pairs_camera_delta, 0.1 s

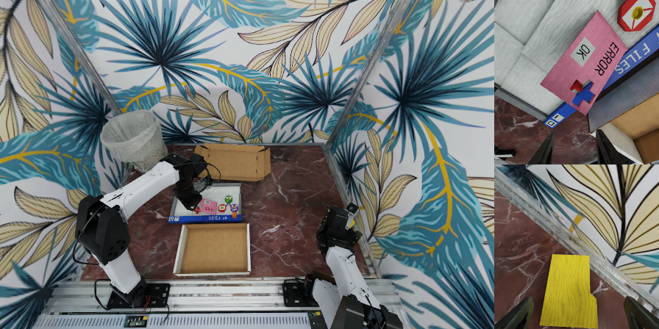R 396 245 733, 69 1 72, 63 48 -61, 89. L -232 165 741, -8 67 74, 70 57 -43, 39. Camera 798, 1 -62 -78

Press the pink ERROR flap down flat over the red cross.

R: rotation rx=+0.0 ry=-0.1 rz=-0.1 grip=+1 | L: position x=+19 y=-8 z=+14 rotation rx=+3.5 ry=+1.3 rz=-5.5 grip=-1
